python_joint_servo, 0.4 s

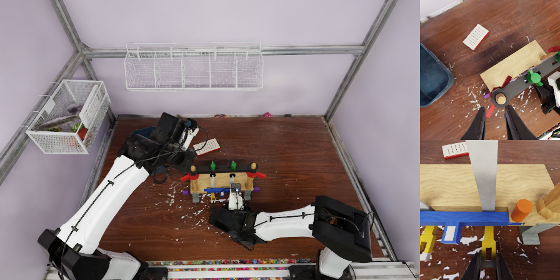R joints 69 100 46 -8 47 54, 246 -27 52, 81 3 -59, 3 -100 -1, 15. L joints -31 79 90 -65 -1 0, 298 133 279, 49 -29 -82, -51 -86 0, 24. Camera -121 63 886, 63 -1 -78, -1 -100 0
right.servo_j([1.200, 1.741, 0.811, -0.135, 0.824, 0.947])
right.gripper.move(0.015)
left.servo_j([-0.534, 1.384, 1.563, -1.129, -0.013, 0.000])
left.gripper.move(0.024)

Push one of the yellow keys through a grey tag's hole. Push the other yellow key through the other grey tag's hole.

right.servo_j([1.181, 1.752, 0.826, -0.121, 0.804, 0.921])
right.gripper.move(0.000)
